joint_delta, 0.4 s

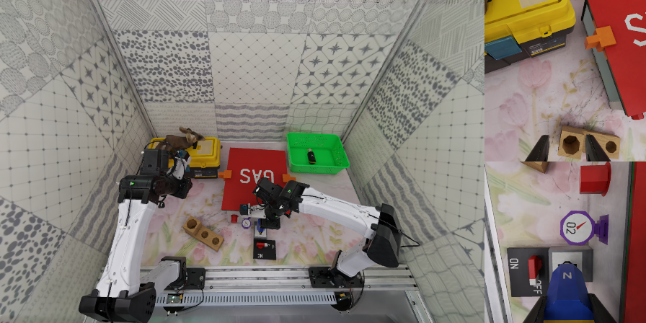R joints 57 90 75 -61 -7 -29, 168 -18 144, 2 27 -96, 100 -8 0, 36. L joints -2 62 79 -72 10 14, 252 268 285, 55 -21 -81, -34 -94 2, 33. Camera -132 80 886, 63 -2 -77, -1 -100 2

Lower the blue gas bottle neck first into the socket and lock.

R504500499495501495464 L498496498492490506501
